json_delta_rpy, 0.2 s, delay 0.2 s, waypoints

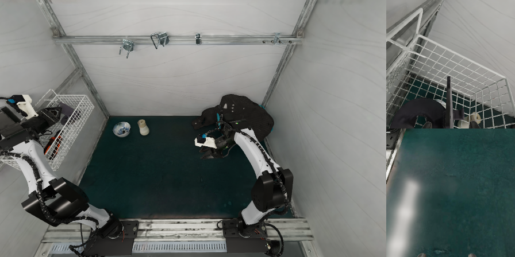R 268 -105 235, -8 73 -67, 100 9 -1, 32. L 378 525 412, 97 -1 -24, 10 -88 47, 32. Camera -129 -54 883, 65 -1 -76, -1 -100 0

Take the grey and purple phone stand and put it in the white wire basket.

{"right": {"position": {"x": -0.1, "y": 0.1, "z": 0.0}, "rotation": {"roll": -0.3, "pitch": 0.2, "yaw": -0.6}, "grip": 0.36}, "left": {"position": {"x": -7.3, "y": -4.5, "z": 16.7}, "rotation": {"roll": -0.6, "pitch": -5.1, "yaw": -0.9}}}
